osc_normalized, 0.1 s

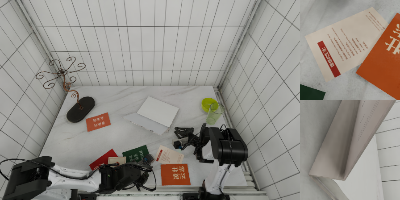R 345 -204 55, 66 71 -24, 40 -6 91, 24. L 133 -49 82, 49 -67 -56, -82 -58 -2, 9. Camera -116 -53 876, 65 0 -76, 0 -100 0

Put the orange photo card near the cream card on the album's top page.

[-0.006, -0.015, 0.006, 0.004, 0.001, -0.004, 0.45, 0.000, 0.000, 0.000, 0.000, 0.000, 0.000, 0.80]
